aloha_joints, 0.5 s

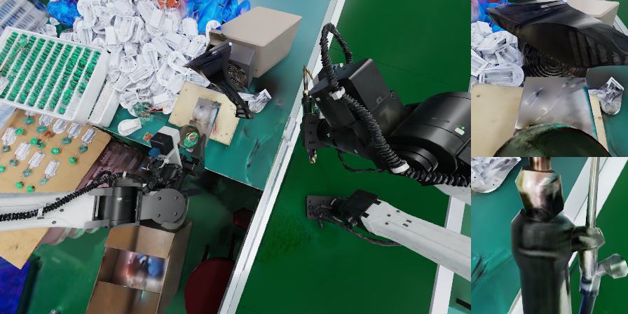R joints 45 65 57 -61 15 33, 202 -165 161, 42 7 -90, 17 -99 0, 32. L joints -86 50 13 6 -67 -33, 169 120 147, 94 -26 -20, -26 -96 7, 56. Camera 51 0 552, 17 3 -99, 5 -100 -2
[-1.505, 0.879, 0.222, 0.112, -1.176, -0.583, 0.59, 0.793, 1.135, 0.991, -1.059, 0.258, 0.572, 0.34]

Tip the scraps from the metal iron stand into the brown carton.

[-1.199, 0.611, 0.196, -0.066, -1.074, -0.421, 0.16, 0.793, 1.135, 0.991, -1.059, 0.258, 0.572, 0.00]
